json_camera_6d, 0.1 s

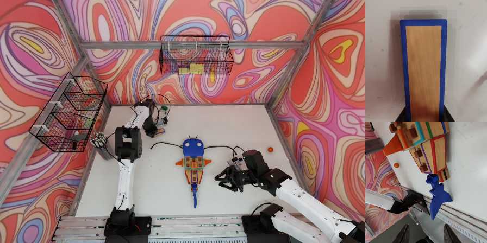R 162 265 757, -80 31 51, 54 75 38, 39. L -192 80 1053, 1 63 78, 49 67 -55, 31. Camera 891, 0 -63 -78
{"right": {"position": [0.162, 0.265, 0.757], "rotation": [0.269, -0.578, 0.770, 0.535, 0.755, 0.379], "gripper": 0.039}, "left": {"position": [-0.192, 0.080, 1.053], "rotation": [0.870, -0.387, 0.306, 0.494, 0.674, -0.550], "gripper": 0.031}}

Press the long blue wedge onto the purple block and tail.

{"right": {"position": [0.162, 0.265, 0.757], "rotation": [0.269, -0.578, 0.770, 0.535, 0.755, 0.379], "gripper": 0.039}, "left": {"position": [-0.195, 0.064, 1.033], "rotation": [0.876, -0.381, 0.296, 0.482, 0.683, -0.548], "gripper": 0.000}}
